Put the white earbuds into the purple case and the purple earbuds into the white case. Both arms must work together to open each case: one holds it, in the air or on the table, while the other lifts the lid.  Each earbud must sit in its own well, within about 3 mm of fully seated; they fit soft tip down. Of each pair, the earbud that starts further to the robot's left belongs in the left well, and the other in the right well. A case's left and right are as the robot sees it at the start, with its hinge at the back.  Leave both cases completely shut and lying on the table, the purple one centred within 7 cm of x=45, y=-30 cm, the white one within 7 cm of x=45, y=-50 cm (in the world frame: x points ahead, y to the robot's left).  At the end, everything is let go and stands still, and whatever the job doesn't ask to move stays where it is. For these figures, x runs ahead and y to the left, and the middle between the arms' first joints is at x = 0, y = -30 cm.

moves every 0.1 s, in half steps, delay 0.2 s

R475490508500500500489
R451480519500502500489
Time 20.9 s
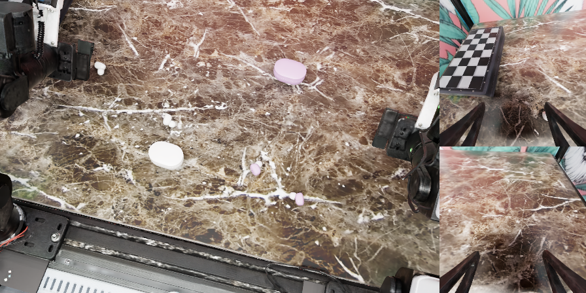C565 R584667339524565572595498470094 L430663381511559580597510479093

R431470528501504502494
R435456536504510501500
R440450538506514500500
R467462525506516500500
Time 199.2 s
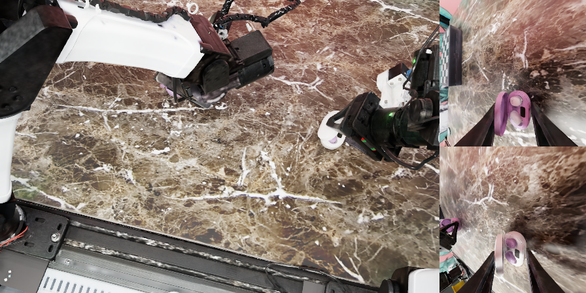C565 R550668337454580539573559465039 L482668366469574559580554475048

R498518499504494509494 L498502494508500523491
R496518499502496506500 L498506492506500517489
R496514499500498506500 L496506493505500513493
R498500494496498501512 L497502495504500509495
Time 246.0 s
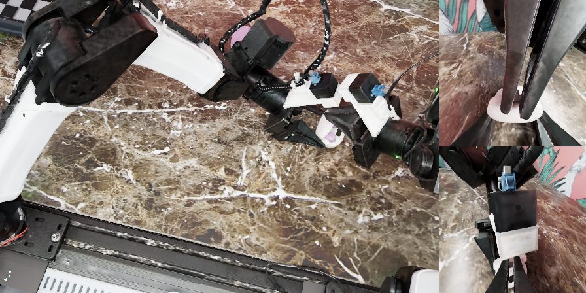C565 R544659340432544559562492578005 L547673338582543463459499409057

R514510490494506502500
R518514489494508502500
R521516484492510502500
R520520482490510503500
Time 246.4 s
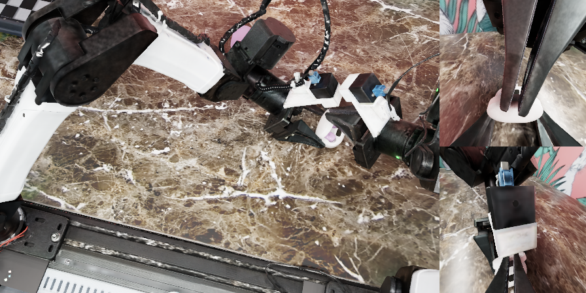C565 R545659340433544560563492577005 L547673338582543463459499409057

R519524478488510503500
R517528477488508503500
R514530476487508505500
R510534477485506506500
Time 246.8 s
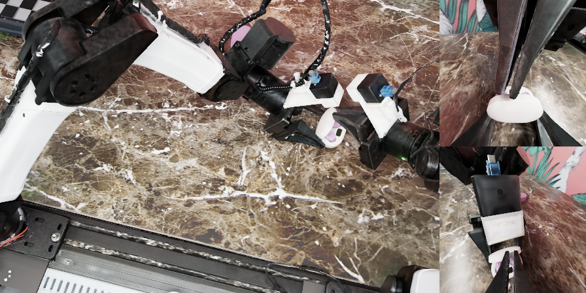C565 R548659340435544562567493574005 L547673338582543463459499409057

R507532478485506506500
R503530481487504505500
R503526481487504505500
R502526483489504505500
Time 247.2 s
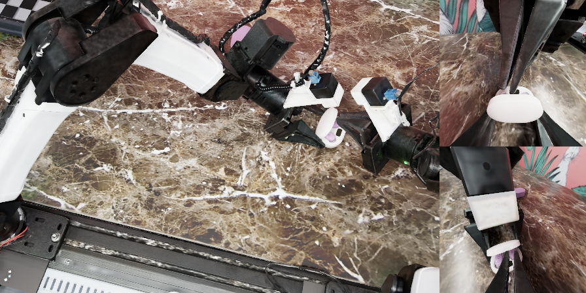C565 R550662339436546562568497573005 L547673338582543463459499409057

R502524483489502505500
R502522485489502505500
R502520485490502503500
R501514487492502502500
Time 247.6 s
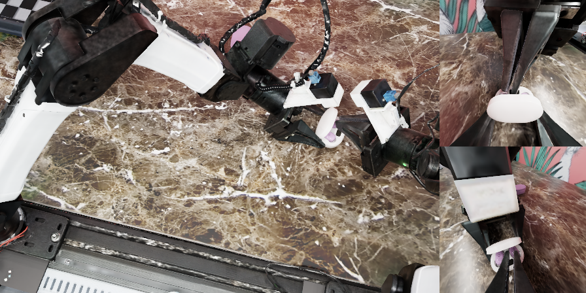C565 R550665338436548560569500573005 L547673338582543463459499409057

R501510487494502502500
R501510487494502502500
R501510487494502502500
R501510487494502502500
R501510487494502502500
R501510487494502502500
R501510487494502502500
R499508490
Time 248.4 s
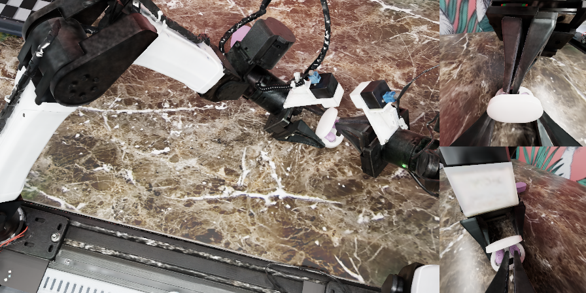C565 R550666338436548560569502572005 L547673338582543463459499409057

R501504496
R499500498
hold
hold
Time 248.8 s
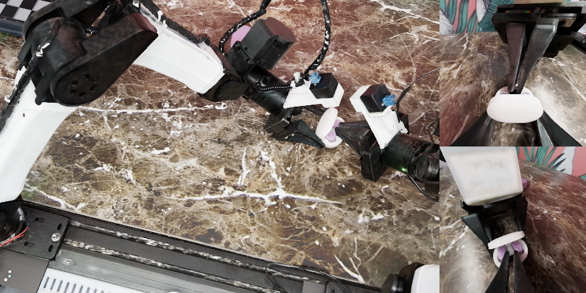C565 R550667337436549559570504572005 L547673338582543463459499409057

hold
R504490499506500498500
R507480496510502497500
R505462497517502495500
R502448499523500492500
R491446504525496492500
R484452508521492494500
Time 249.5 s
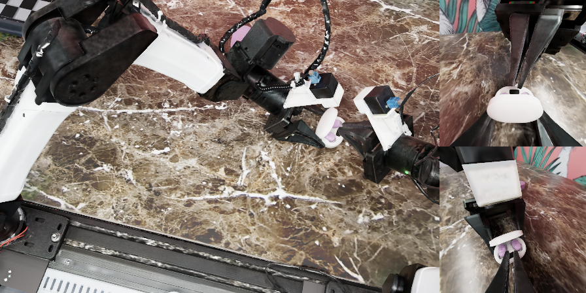C565 R551663336438547563571498571005 L547673338582543463459499409057

R472470511514486496500
R463480516508482498500
R471484516506486498500
R477486523504488499500
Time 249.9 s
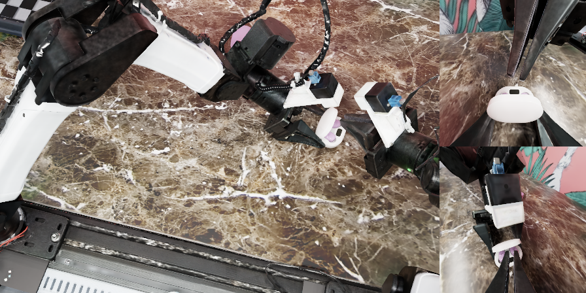C565 R548658336437544564568491573005 L547673338582543463459499409057

R479490524504488499500
R479490524502488499500
R483492523502490499500
R485492522502492501500
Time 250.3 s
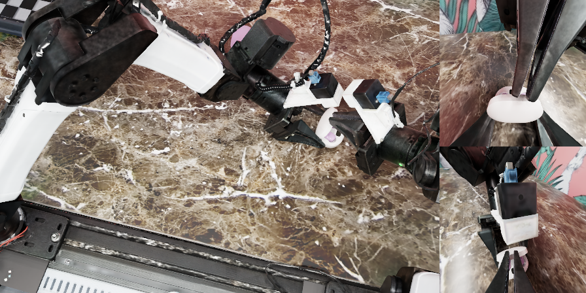C565 R545659338433545560564493577005 L547673338582543463459499409057

R487494520502492501500
R488496518502494499500
R490496517502494499500
R493500514
